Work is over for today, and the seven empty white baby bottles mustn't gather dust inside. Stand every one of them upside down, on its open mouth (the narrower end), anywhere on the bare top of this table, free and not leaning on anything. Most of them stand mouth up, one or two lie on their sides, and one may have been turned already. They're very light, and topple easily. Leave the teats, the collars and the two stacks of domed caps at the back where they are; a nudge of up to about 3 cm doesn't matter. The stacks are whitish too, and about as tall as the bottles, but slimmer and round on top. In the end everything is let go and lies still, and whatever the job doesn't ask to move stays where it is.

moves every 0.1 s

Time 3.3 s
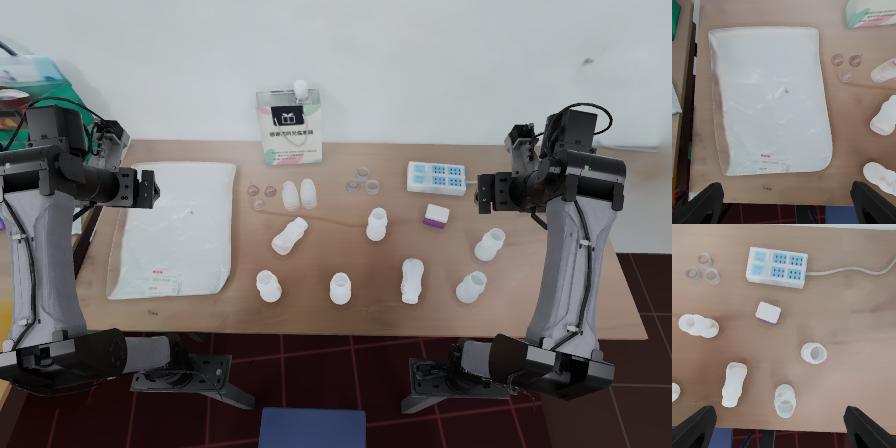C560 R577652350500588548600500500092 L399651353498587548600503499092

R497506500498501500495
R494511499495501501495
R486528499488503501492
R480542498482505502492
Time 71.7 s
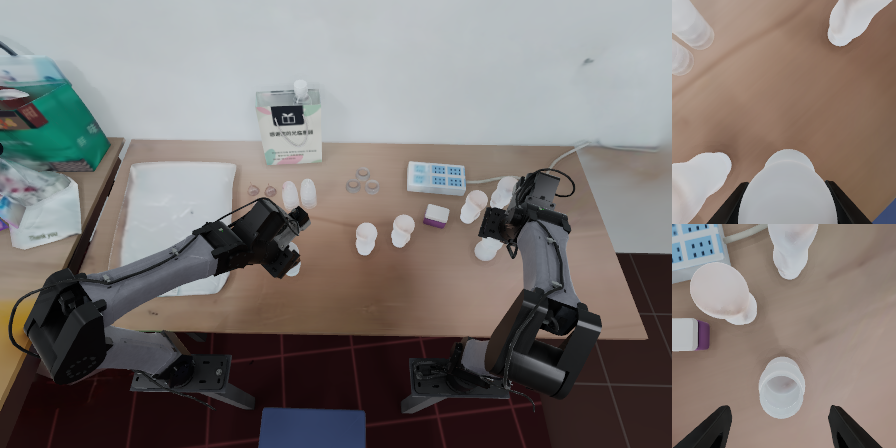C560 R595697358517588544593500464071 L470701344534588535571501430053

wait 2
L502498500
L502498500
L502498500
L501498500
L502498500
L501498501
L501498501
L501498501
R501505503 L502507501502500500500
R502509505 L503516501504500500500
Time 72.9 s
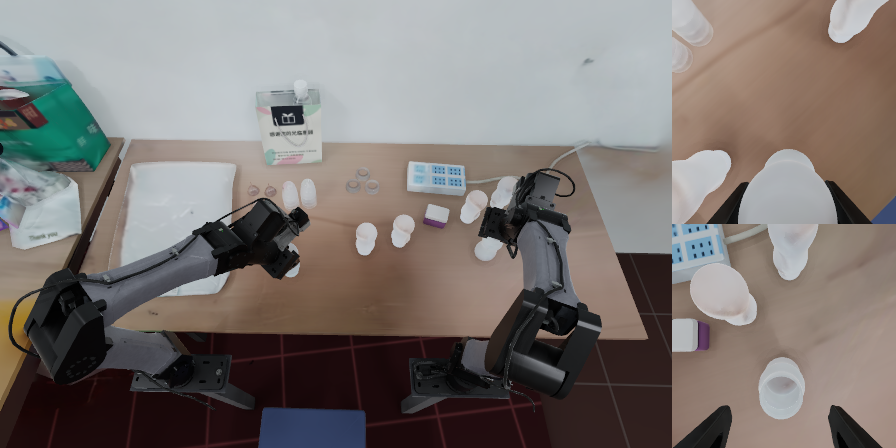C560 R596697358517588545593500464070 L470702343533588534571501430053

R503523506 L502524502505500500500
R502538505 L503528503506500499500
R501548502 L505519507506499499500
R500546502 L506511509506499498500
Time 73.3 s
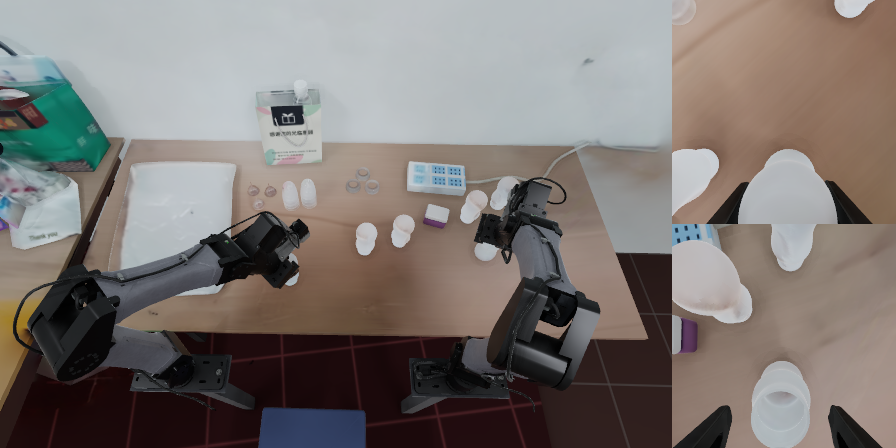C560 R596707358517588544593500464070 L469711342532588534570502429053

R502531505 L507502509506499498500
R502521506 L505501507505499498500
R502512505502500499495 L503501505504499499500
R500510502501500500495 L502502504503499500500
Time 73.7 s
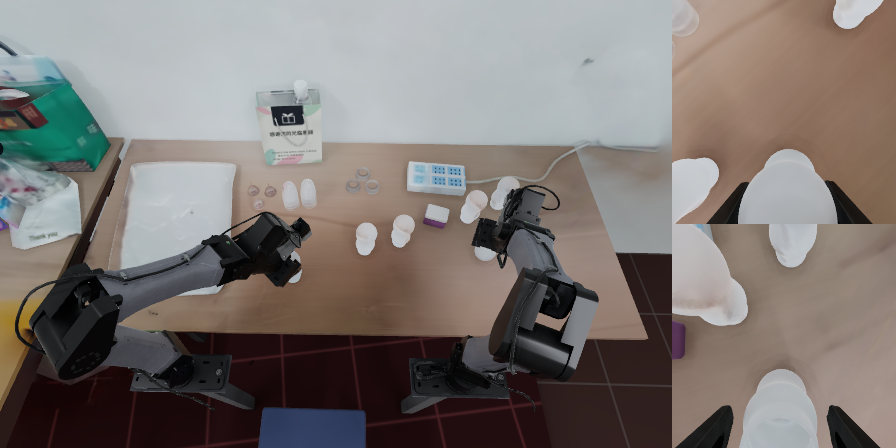C560 R596711360518587546593500464067 L470710343534587536570502429053

R499510500499500501492 L501502504503499500524
R499509499498500501492 L501503504503499500524
R499509498498500501492 L500503503502499500515
R499510498498500501492 L500502502
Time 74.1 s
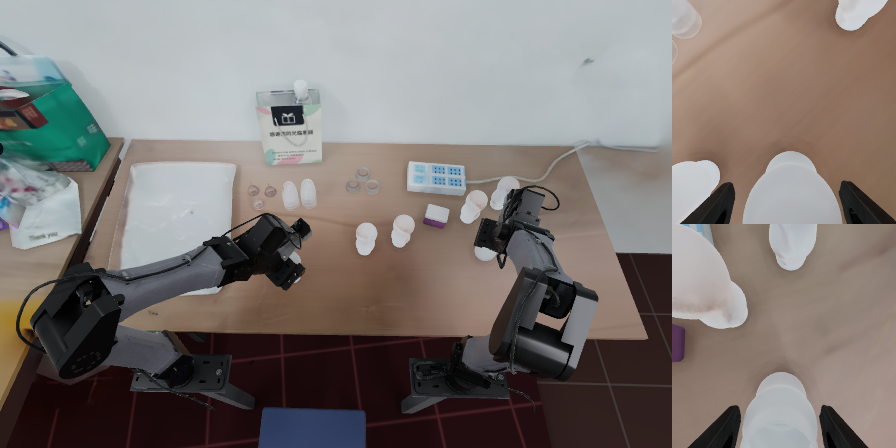C560 R596712360518587547593500464056 L470711344534586538571503429076

R499509497498501501492
R498507497498500501492
R499503499499500501492
R500501499499501500492
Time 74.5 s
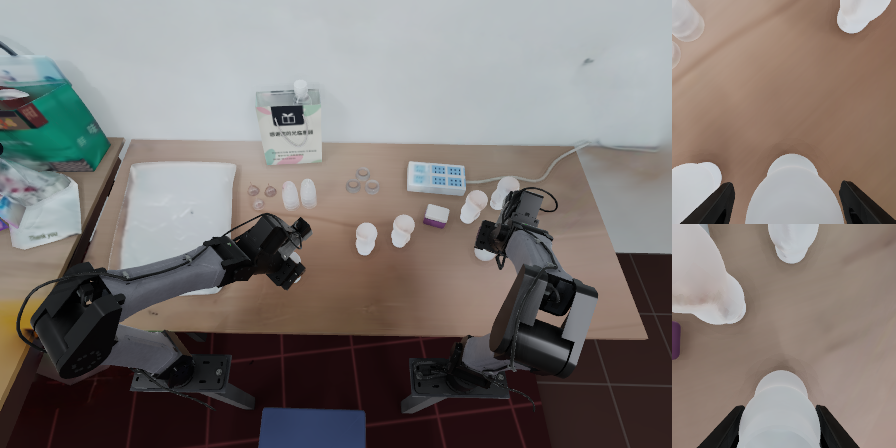C560 R596713360518587545593500464050 L470711344534586539571504430076

R500501499499501500495
R500501499499500500495
R500497499500500501506 L500496499
R500492499500500502500 L500492499
R497479500501499506500 L500479500
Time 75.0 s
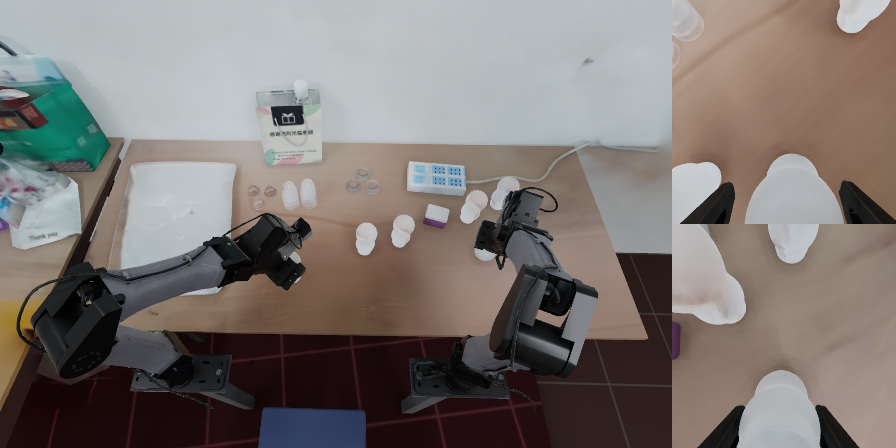C560 R596713360517588545593500464050 L470711344533586538571504429076

R494466502502498509500 L499467500499499499500
R483453507504498515500 L500453503498497493500
R470446510505497519500 L499444504496496488500
R451447513506496524500 L497444504491493481516
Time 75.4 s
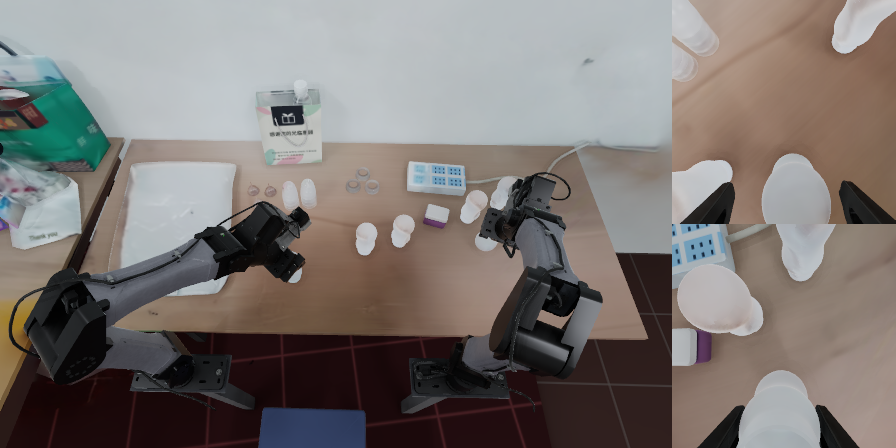C560 R594703363509588547593510465050 L471701346536585539573500432080

R437450514506496527500 L497446505487492476516
R426454516506495530500 L498450502484492472509
R425453516506496531500 L501450501483493469500
R425454514507497532500 L504451500483493466500
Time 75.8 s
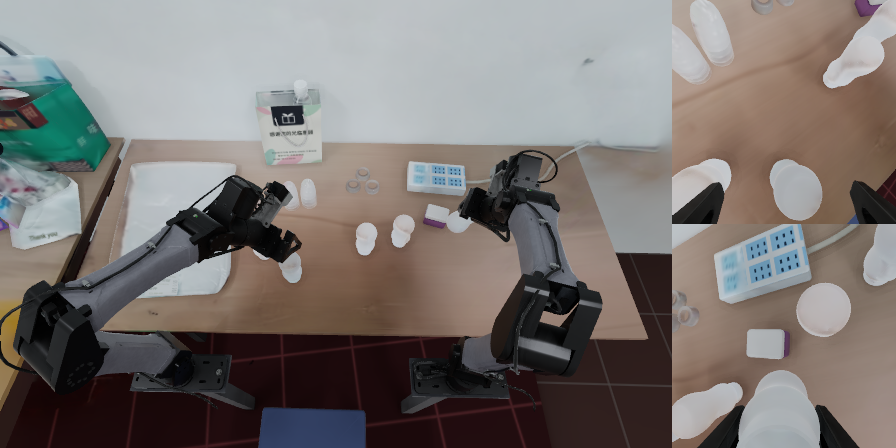C560 R575692370486584552590533471050 L468690351550579535578475443092

R425455513507498533500 L506451500484493464500
R422460508506498534500 L508454500485494463500
R421458507508498534500 L509454503487494462500
R421455508511498534500 L509457504488494462500
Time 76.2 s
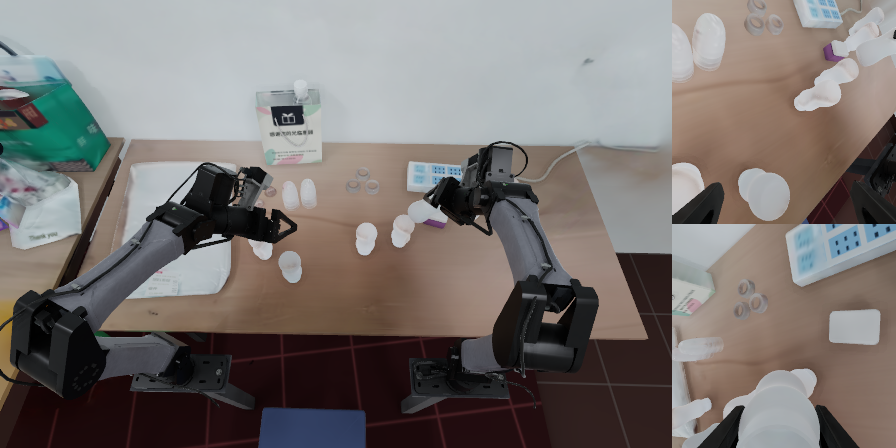C560 R552686372462576552578557474050 L467682354568566531572444459092

R421455507512497534500 L507460504487493463500
R422459506511497534500 L506460504488493463500
R422459507511497535500 L505458506489493462500
R422460506512497536500 L504461507490493462500
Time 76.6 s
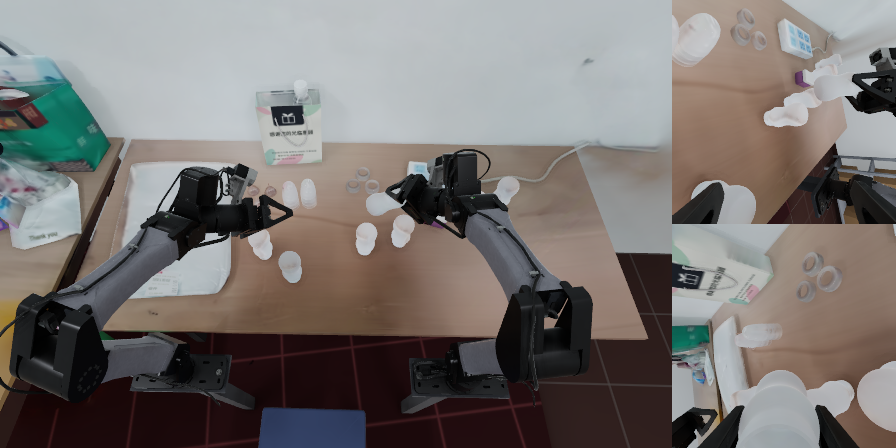C560 R528682372441560554560577479050 L467679357582547533555419479092

R423458505514497537500 L504463508491493462500
R424459503515497539500 L503466509492493462500
R424460502516497540500 L502467510493493463500
R432464503515497538500 L501469511495494466500
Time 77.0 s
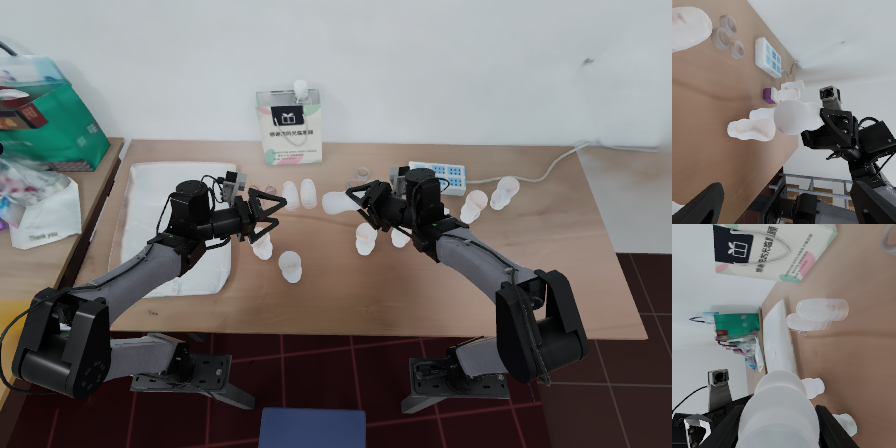C560 R503681370423536553534593485050 L467678360588525540528404497092

R441466504514498536500 L500472510496495469500
R460462506514500530500 L499471507499497475500
R474459506514502524500 L498471505501498481500
R486459505512502518500 L498472504504499486500
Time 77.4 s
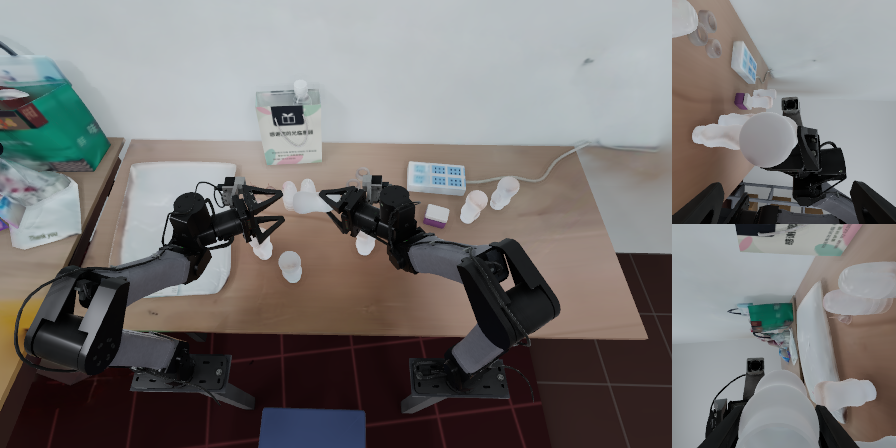C560 R489680370417515553512599490050 L467675363590508543507400505092

R492465503510502514500 L497478502504499491500
R496475501507501509500 L497486501503500494500
R498481501506500506500 L497489500503500497500
R499485500504500505500 L497491501503500498500
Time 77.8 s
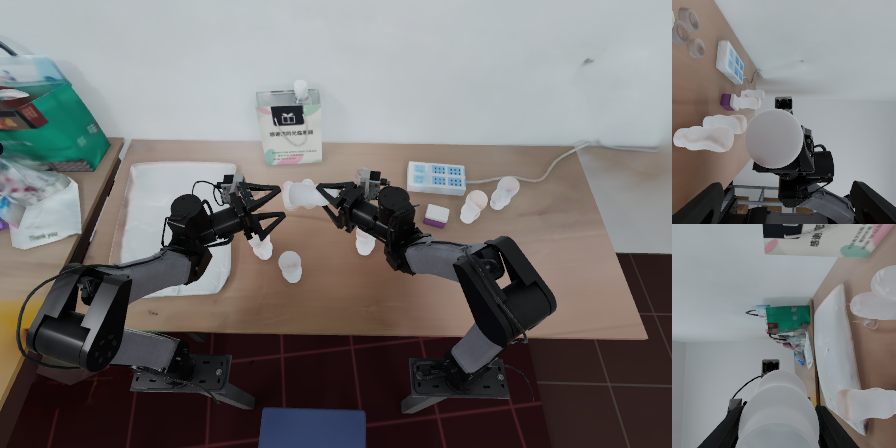C560 R488675371416507555505600494050 L467672363590503544502400503092

R499488500504500504500 L497493501
R499489500503500503500 L498494500
R499491499503500502500 L499496499
R499494499 L500497499
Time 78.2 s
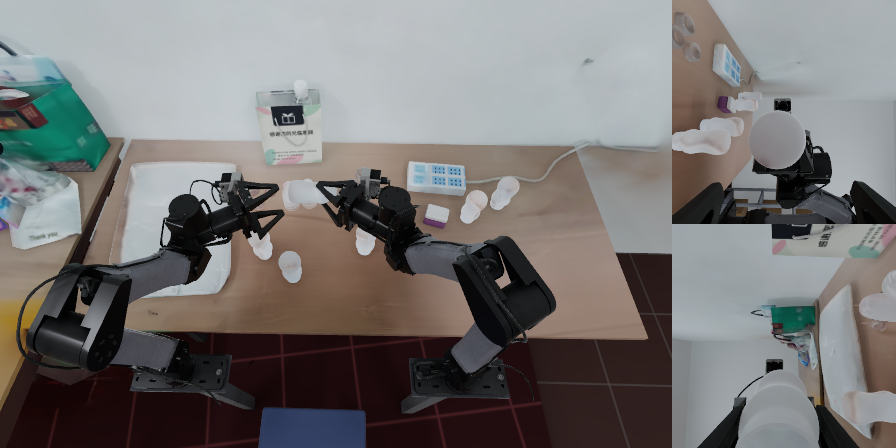C560 R488673371416504555503600496050 L467671363589501545501400502092

R499495499
R500497499
R500498500
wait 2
L505500503500501500495
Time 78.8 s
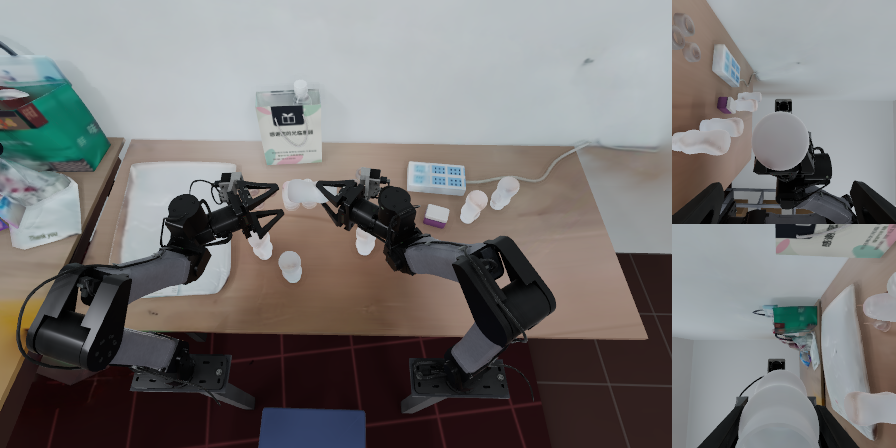C560 R488672371416503555502600497050 L467671363589501545501400502091

L511502507500501500495
L521503513500501500492
L529502519500500499492
L532497520502500499492
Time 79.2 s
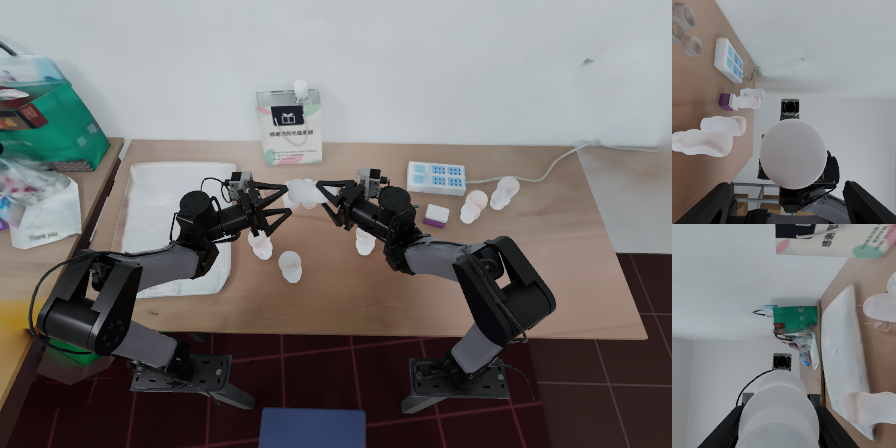C560 R488672371416503555502600497050 L472674366591503542501400504080

L528495521503498499492
L520494518502497499494
L514495515502496499500
L509496511502496499500
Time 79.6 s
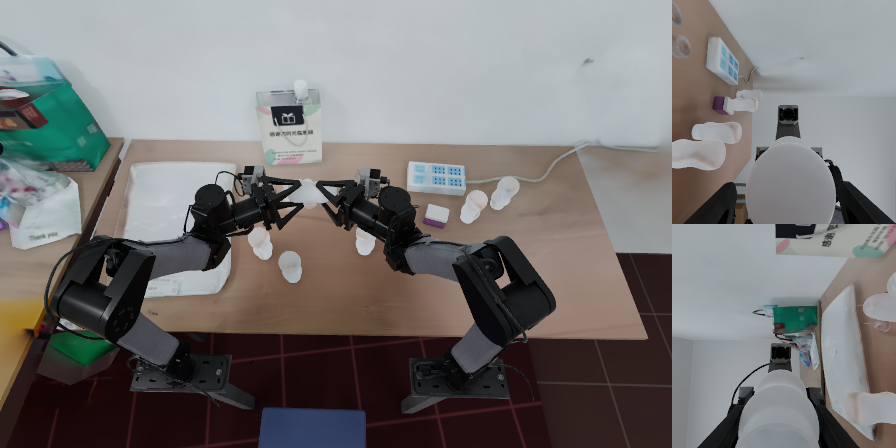C560 R488672371416503555502600497050 L478673369591502541501400503073

L506497509501497499500
L505497508501497499495
L504497508501498499495
L505497508501498499492
